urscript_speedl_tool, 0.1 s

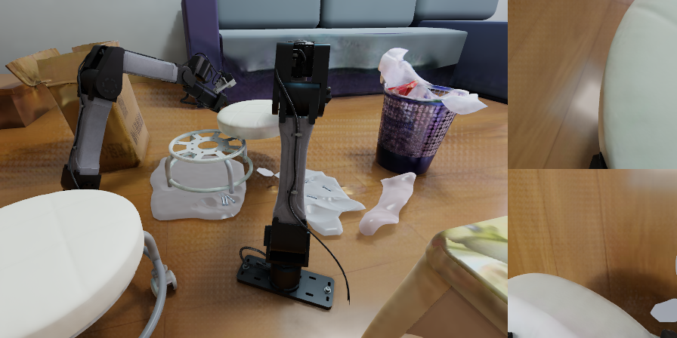R 128 284 851, 6 84 54, 8 54 -84, 92. L -93 312 983, 70 62 36, 53 -11 -84, 0. Camera 488, 0 50 86, 100 0 0

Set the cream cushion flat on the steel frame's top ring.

speedl(in_tool([-0.098, 0.034, -0.032, 0.00, 0.01, 0.05]), a=5) # right
rq_move(1) # right
speedl(in_tool([-0.057, -0.008, -0.080, -0.02, -0.04, 0.02]), a=5) # left
rq_move(255) # left
